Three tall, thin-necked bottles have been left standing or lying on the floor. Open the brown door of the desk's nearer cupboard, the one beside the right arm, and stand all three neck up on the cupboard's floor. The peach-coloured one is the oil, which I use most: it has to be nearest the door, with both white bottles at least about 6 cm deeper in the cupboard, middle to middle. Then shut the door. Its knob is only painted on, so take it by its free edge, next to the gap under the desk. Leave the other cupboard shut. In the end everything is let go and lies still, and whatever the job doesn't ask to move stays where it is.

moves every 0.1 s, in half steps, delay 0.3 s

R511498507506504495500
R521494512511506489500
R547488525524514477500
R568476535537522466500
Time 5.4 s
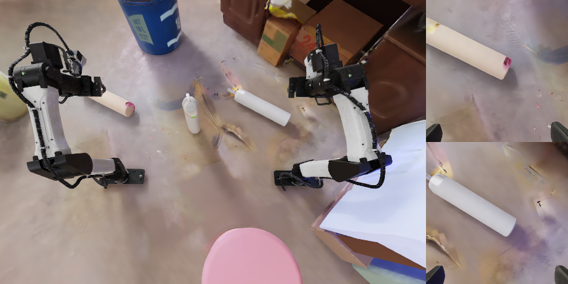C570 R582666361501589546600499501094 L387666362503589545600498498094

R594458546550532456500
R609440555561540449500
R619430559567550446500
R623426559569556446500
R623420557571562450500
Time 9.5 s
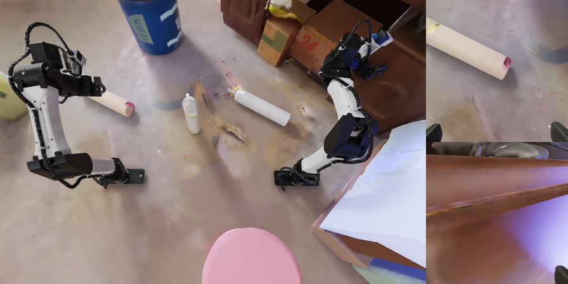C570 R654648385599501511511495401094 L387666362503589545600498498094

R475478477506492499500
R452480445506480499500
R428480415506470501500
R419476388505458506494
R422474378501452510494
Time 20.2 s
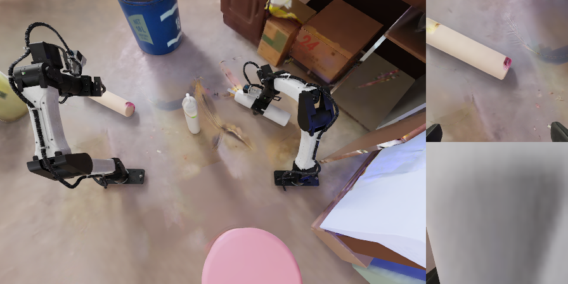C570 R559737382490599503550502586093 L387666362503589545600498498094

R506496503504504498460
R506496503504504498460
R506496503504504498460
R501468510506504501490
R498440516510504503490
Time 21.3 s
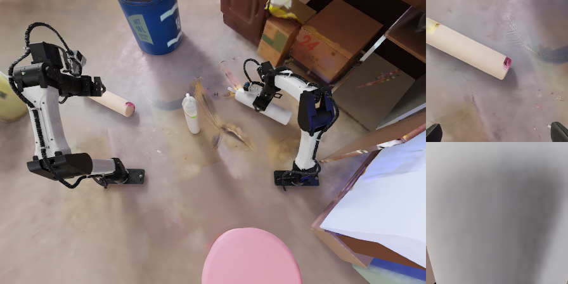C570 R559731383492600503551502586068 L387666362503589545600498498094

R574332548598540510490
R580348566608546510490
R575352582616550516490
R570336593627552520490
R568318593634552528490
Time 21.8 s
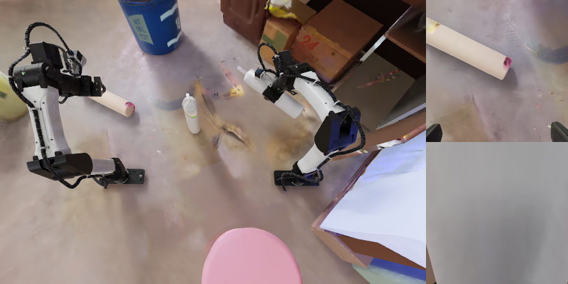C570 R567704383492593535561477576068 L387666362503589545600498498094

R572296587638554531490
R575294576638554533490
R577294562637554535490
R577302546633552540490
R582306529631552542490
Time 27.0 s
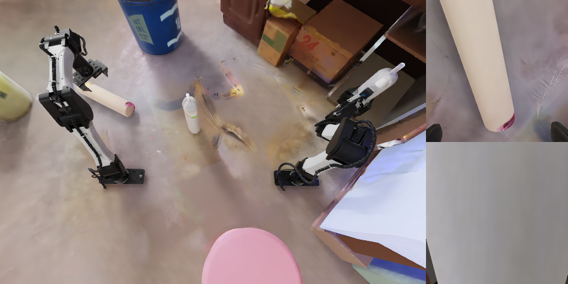C570 R661685373578488561562500421068 L369700393499600509563493577094

R604542549487516511490 L480508500496486504500
R607544545487520511490 L482504498496490504500
R609542538487524513490 L483504496494492505500
R611538536487524511490 L483504496494494505500
R611534536487524511490 L483504496494494505500
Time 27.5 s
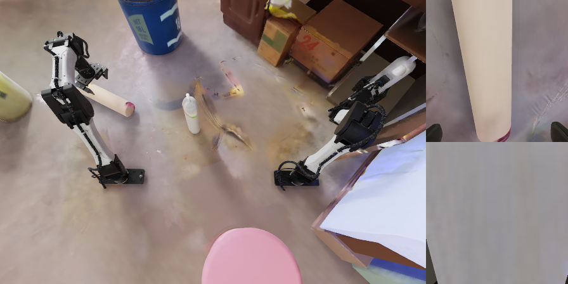C570 R682683387582486555556501417068 L367707394500600503549497587094

R609534538487522511490 L487506493494496503500
R607536541485522512490 L491504491494498501500
R605538543485520512490 L497502490
R603538543485520512490 L501500492
R592536536485518512490 L505500491
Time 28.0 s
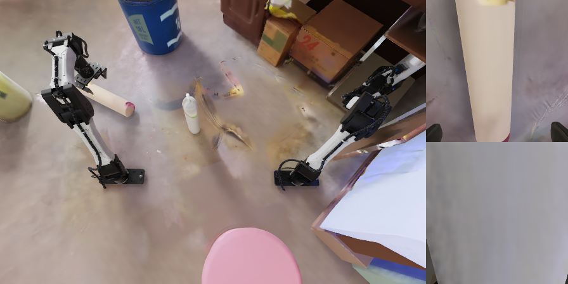C570 R703683398588486544545502411068 L365708395498600503547498588094

R579534528485516510490 L503500494
R558528516487512509490 L504500496
R543524509489510507490
R519526508490502505490
R501528510494496503490
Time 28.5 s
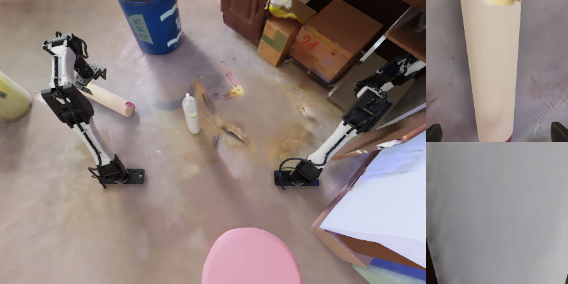C570 R720682408592485536537503407068 L364708394498600501547500588094

R497544508494496503490
R499558506494498503490
R499568506492498503490
R500572504492498503490
R498576504490498505490
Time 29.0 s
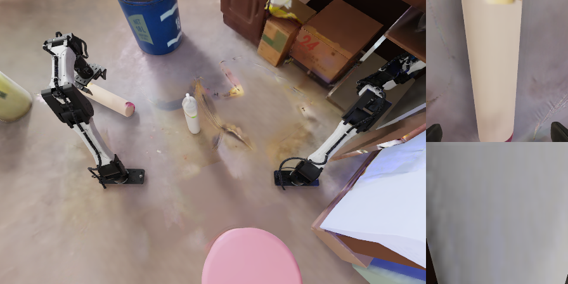C570 R723682409592485535536504407068 L364708394498600501547500588094

R499580506489496507490
R496566504489496507490
R496552502490498505490
R494540503492496505490
R494534501492496503490
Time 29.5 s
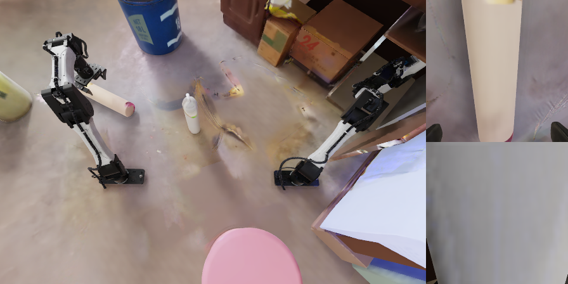C570 R724690410593486535536503407068 L364708394498600501547500588094

R494532501492498503490
R494532501492496503490
R496530502492498503490
R496522502494498503490
R498522502494498505490
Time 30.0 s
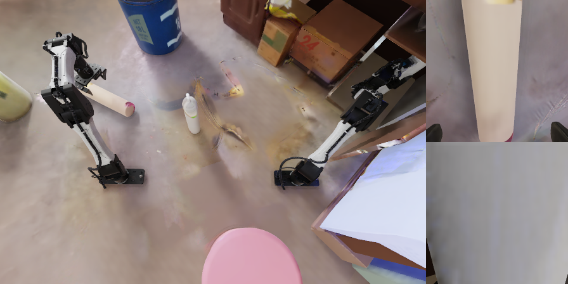C570 R724694410593488535536502407068 L364708394498600501547500588094

R500520502494498505490
R500520502494500505490
R500520502494500505490
R500520502494500505490
R502520500496500504490
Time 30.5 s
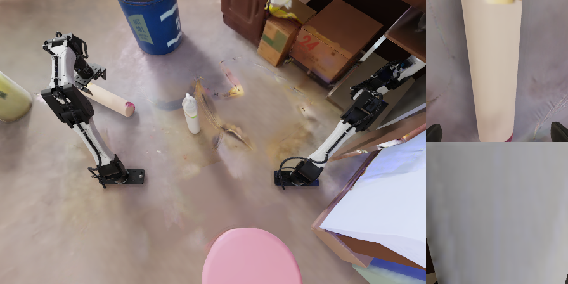C570 R723694410592487536537501407068 L364708394498600501547500588094

R502520500496500504490
R500520500496500504490
R500520500496500504490
R500518502496500504490
R502518502494500505490
R502518502494500505490
R502518500494500505490
R500518502494500505490
R500518502496500504490
R500518502496500504490
R502518500496500504490
R507530505491500509490
R509544511483502514490
R509542513485502514490
R509542511485502514490
R511542505487502511490
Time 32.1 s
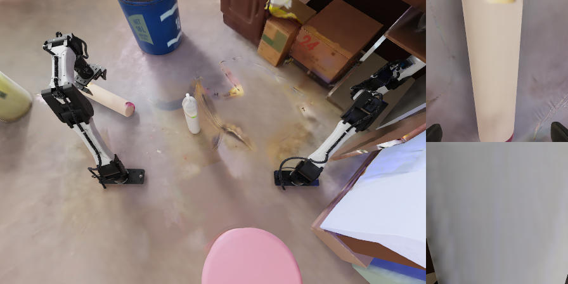C570 R723694410592487537537501407068 L364708394498600501547500588094

R508540503489502511490
R508540503489502511490
R507540505489502511490
R506520503495502507526
R504500502500502500526
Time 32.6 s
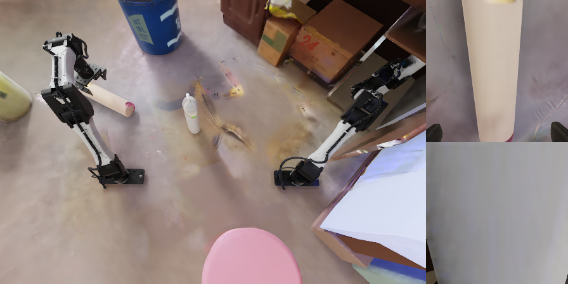C570 R724694411592489537537499407068 L364708394498600501547500588094

R504498500502502500523
R502486500
R487474493506502497500
R472472487506502497500
R438472470504500500500
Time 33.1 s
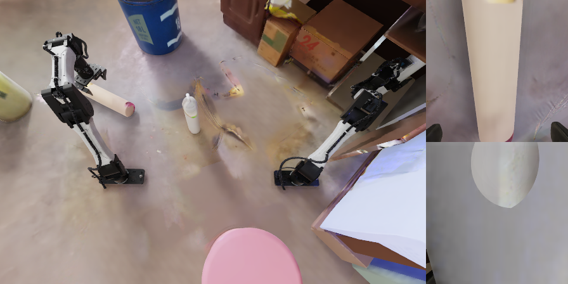C570 R724698412592493538537497407093 L364708394498600501547500588094

R407458456506500499500
R377408441515494492500
R366360432527488485500
R362346418532486482500
R364354412532482482500
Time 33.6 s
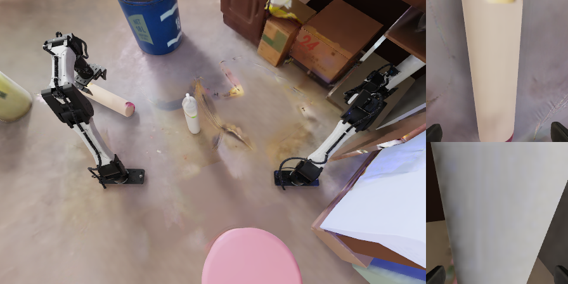C570 R715713407592509539540490409093 L364708394498600501547500588094

R358374413530478483500
R352392417527474485500
R348398420525472487500
R346398420525472487500
R355404425527472489500
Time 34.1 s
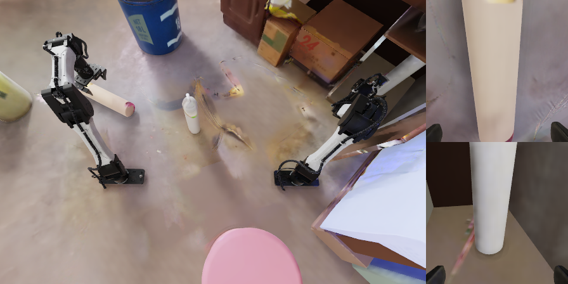C570 R688703388588510547548492413093 L364708394498600501547500588094

R362414431525472489500
R356436451523468491500
R344456469519460494500
R330476490516452496500
R327484499514448496500
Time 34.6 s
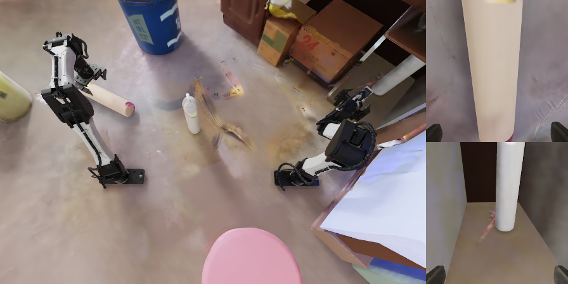C570 R659694373578506562563497422093 L364708394498600501547500588094

R326486507514444498500
R330486506514444498500
R333486504514444498500
R335484500516444500500
R336478494518444502500
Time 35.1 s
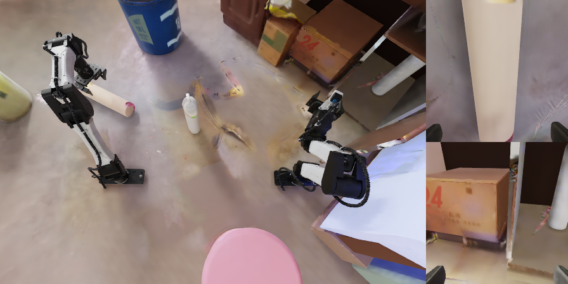C570 R627692373553501585585499447093 L364708394498600501547500588094

R338468487521442504500
R341468477521442504500
R340466469523440506500
R337468459521436508500
R338464451521434510500
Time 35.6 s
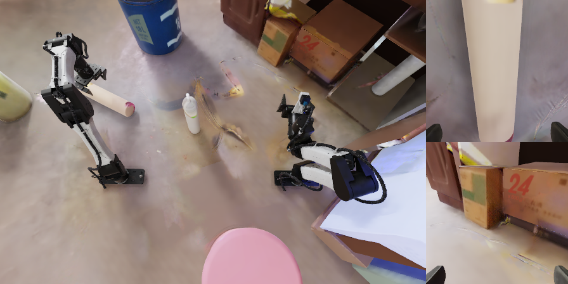C570 R587696375509503600600499491093 L364708394498600501547500588094

R337456443523434512500
R336452439524434514500
R332444438524434518500
R333430440524436521500
R329424440527436525500
